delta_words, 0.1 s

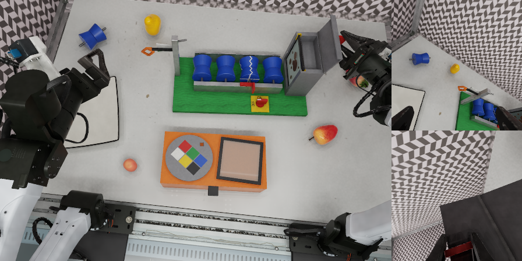R 379 597 459, -49 15 86, -20 94 -28, 29. L -228 506 324, 6 34 94, 84 -52 14, 92. Camera 799, 1 94 33, 100 -1 0

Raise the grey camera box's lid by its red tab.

R right 5 down 1 tipaway 1 cw 1 tipright 1 open 17 L right 0
